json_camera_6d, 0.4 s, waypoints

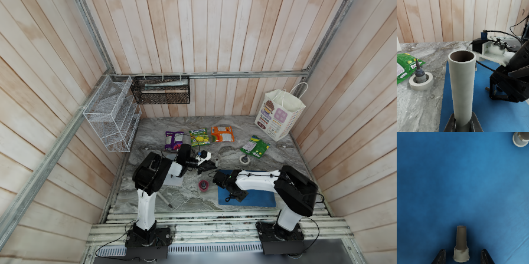R 218 326 881, 32 42 85, 63 57 -53, 34. L 90 185 875, 99 16 -1, -13 75 -65, 13. Camera 905, -2 -64 -76
{"right": {"position": [0.218, 0.326, 0.881], "rotation": [0.706, -0.704, 0.081, 0.630, 0.572, -0.525], "gripper": 0.034}, "left": {"position": [0.090, 0.185, 0.875], "rotation": [0.092, -0.644, -0.760, -0.127, 0.749, -0.650], "gripper": 0.013}}

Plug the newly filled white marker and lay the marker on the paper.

{"right": {"position": [0.216, 0.327, 0.882], "rotation": [0.716, -0.694, 0.083, 0.624, 0.582, -0.521], "gripper": 0.000}, "left": {"position": [0.090, 0.186, 0.875], "rotation": [0.093, -0.644, -0.760, -0.126, 0.749, -0.650], "gripper": 0.000}}
